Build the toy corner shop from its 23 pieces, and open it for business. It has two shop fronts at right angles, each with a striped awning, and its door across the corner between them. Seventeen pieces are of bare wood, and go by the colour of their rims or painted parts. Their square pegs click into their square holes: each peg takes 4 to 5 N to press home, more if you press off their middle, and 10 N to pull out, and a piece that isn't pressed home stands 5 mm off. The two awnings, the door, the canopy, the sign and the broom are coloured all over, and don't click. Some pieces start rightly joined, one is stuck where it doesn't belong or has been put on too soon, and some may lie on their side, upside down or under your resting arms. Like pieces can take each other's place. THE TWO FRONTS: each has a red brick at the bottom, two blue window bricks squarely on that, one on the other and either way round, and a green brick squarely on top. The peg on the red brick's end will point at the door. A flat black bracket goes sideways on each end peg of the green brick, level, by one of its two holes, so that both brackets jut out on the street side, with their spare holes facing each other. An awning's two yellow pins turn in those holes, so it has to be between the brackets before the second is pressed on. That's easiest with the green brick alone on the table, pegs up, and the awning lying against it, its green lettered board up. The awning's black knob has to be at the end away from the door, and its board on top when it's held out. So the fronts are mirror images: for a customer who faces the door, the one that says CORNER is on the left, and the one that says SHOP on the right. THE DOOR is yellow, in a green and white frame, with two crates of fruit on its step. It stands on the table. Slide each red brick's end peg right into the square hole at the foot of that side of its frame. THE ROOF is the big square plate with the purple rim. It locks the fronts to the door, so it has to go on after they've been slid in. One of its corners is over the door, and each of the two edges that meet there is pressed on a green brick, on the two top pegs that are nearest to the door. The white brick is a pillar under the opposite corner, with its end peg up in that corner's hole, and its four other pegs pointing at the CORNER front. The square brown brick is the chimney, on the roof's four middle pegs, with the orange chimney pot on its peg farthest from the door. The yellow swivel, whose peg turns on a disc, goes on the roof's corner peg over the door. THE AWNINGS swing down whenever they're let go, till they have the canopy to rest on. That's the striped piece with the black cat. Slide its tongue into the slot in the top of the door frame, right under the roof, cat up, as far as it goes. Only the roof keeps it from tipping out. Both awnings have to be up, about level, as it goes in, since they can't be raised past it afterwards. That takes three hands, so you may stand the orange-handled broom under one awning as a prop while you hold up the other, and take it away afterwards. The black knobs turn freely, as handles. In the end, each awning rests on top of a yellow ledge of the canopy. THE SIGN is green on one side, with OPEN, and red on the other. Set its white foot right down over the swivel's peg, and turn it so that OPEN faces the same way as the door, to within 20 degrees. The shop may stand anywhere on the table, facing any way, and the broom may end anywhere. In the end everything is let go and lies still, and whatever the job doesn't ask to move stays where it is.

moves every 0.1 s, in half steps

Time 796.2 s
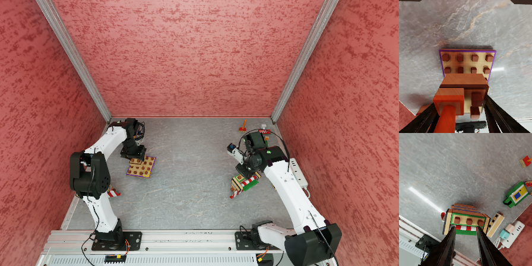C550 R551677345490594532571484569037 L421705370500600499599500487063

L510524498
L504522501
L501514506
L499512504
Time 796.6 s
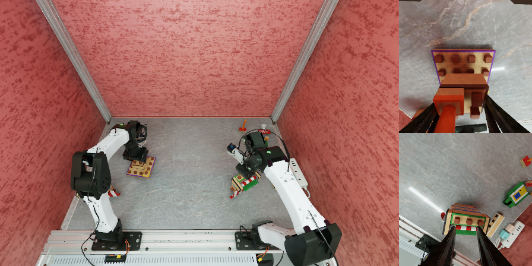C550 R551677345490594532571484569037 L423708370500600499599500486063

L497514503
L497518500
L497518500
L497514503
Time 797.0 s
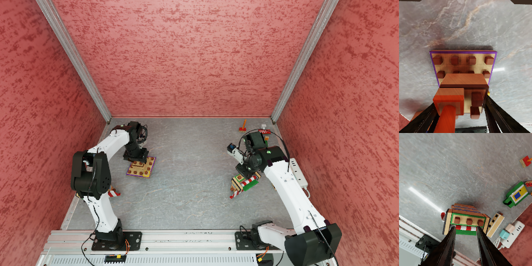C550 R551677345490594532571484569037 L423710370500600500599500486063

L497510503
L499508502
L497508500
L498508499
L497508497
L497508497
L497508497
L497508497
L497506497
L496506499
L496506499
L497506500
L497506500
L496506499
L497506500
L496506499
L496506499
L496506499
L497506500
L497506500
L497506500
L497506500
L496506499
L497506500
L498506499
L498506499
L498506499
L498506499
L498506499
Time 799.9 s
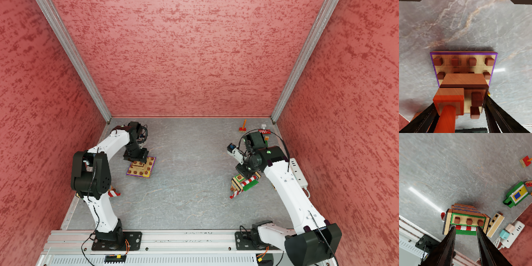C550 R551677345490594532571484569037 L423710370499600501599501486063

L498506499
L498506499
L500506500
L500504500
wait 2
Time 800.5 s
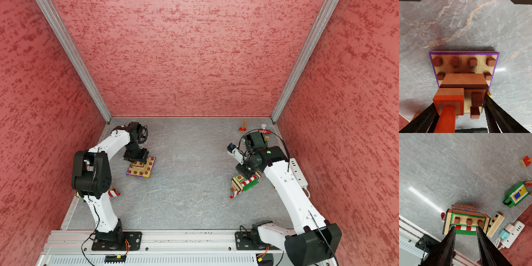C550 R551677345490594532571484569037 L423711370499600500599501486063

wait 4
L500500500
L500502500
L500504500
L500506500
L500508500
L500510500
L500508500
L500508497
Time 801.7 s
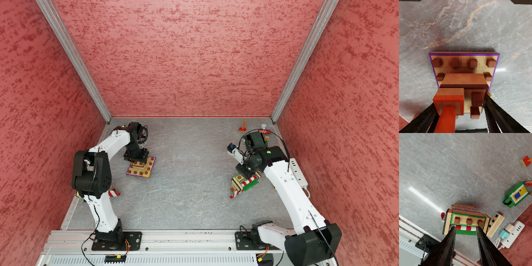C550 R551677345490594532571484569037 L423711370499600500599501486063

L500506497
L500504497
L500504497
hold
L500504500
L500504500
L498504499
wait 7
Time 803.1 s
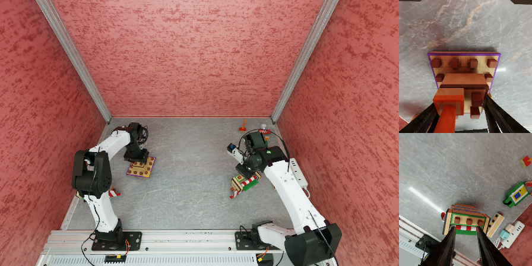C550 R551677345490594532571484569037 L423712370499600500599501486063

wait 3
L501502498
L501504496497500500490
L500504497
L500504500
L500504500
L501504498
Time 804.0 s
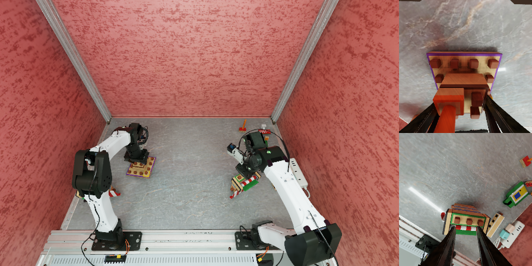C550 R551677345490594532571484569037 L423713370499600499599501486063

L500504500500500500490
L502504501
L502506501
L500508500
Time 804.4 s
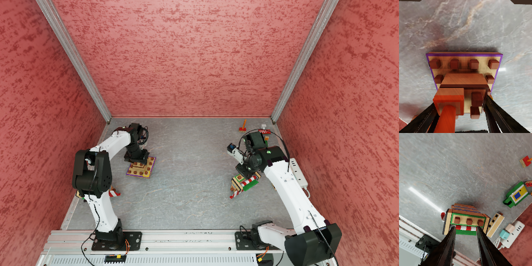C550 R551677345490594532571484569037 L423713370499600499599501486063

L500506500
L500506500
L502504501
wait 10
L499522489494500501490
L498544477487500500490
L498558465479500501490
L498572449472500503490
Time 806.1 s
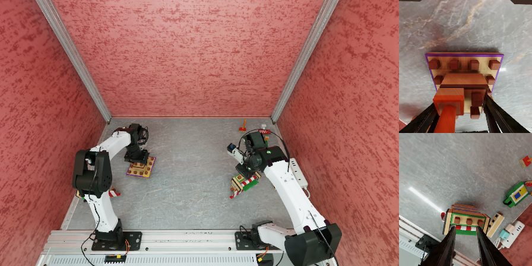C550 R551677345490594532571484569037 L423714370499600499599501486063

L497586438465500502490
L496598424459500502490
L500500500500500500490
L500500500
L501496506
L502496504
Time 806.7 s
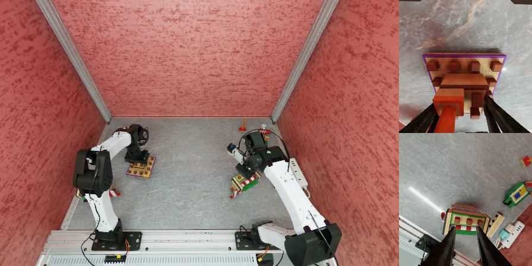C550 R551677345490594532571484569037 L422715370499600498599501486063

L500498503
L500500500
hold
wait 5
L500502500500500500528
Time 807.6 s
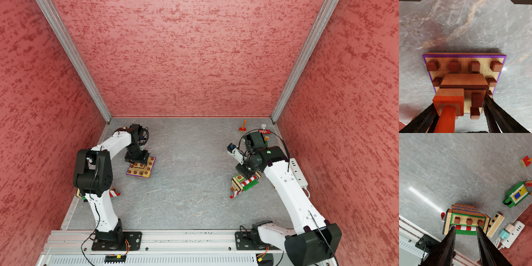C550 R551677345490594532571484569037 L422715370499600498599501486067

L498502499500500500528
L500498497500500500519
L501492496
L500490497
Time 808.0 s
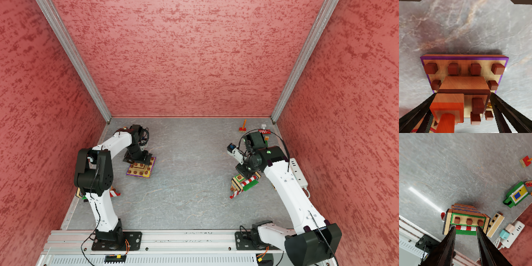C550 R551677345490594532571484569037 L423716370499600498599501486089

L500490497
R511508525502512504509 L500460497
R520518548505524507509 L500432497
R532528568507534511519 L497402497506498499500
R534534575508536512514 L494384498514498499500
